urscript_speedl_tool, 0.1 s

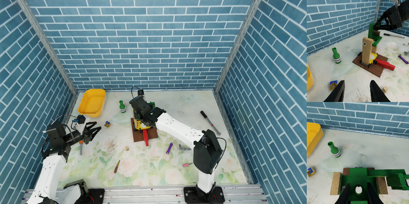R -65 685 525, -18 61 77, 98 0 22, 24. L -295 688 408, 67 27 69, 72 -1 -69, 41. Camera 914, 0 77 64, 100 0 0

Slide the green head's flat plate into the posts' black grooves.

speedl(in_tool([0.005, 0.000, 0.000, 0.00, 0.00, 0.00]), a=5) # right
rq_move(118) # right
speedl(in_tool([0.000, 0.000, 0.000, 0.00, 0.00, 0.00]), a=5) # left
rq_move(141) # left
